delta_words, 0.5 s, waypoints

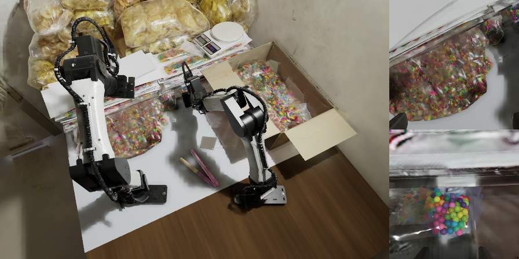R -34 865 666, -26 69 68, 93 -1 37, 44. L -264 590 474, 0 89 46, 100 1 -1, 94. Camera 896, -1 88 48, 100 1 0

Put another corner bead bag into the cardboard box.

R left 10 down 18 away 24 tipaway 0 close 1 L right 0
